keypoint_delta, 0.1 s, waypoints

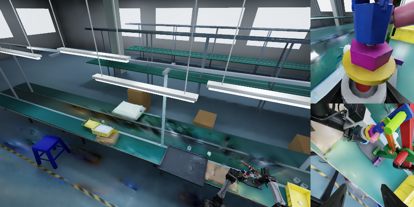R 1075 1514 847, 11 90 43, 89 -28 36, 60. L 1077 1682 1001, 98 15 13, 14 0 -99, 60. Camera 1754, 0 54 84, 100 0 0

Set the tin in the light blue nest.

R501499501502499501494502498 L506496499494498545504498463
